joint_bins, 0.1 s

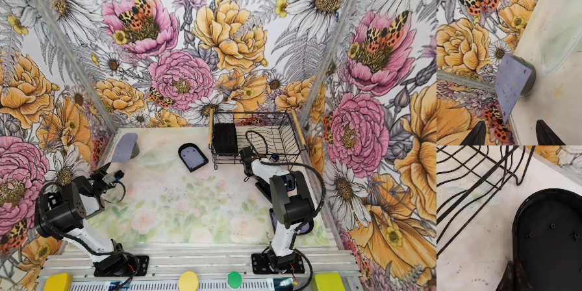R joints 15 103 65 -42 38 65, 363 -320 60, 29 -57 -77, -83 -55 10, 3. L joints 33 102 29 58 40 72, 396 433 102, 97 -14 -20, -24 -43 -87, 54. Camera -125 -78 890, 64 0 -77, -1 -100 -1

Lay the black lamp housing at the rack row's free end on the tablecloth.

128 130 125 133 128 128 0 125 138 131 139 125 138 152
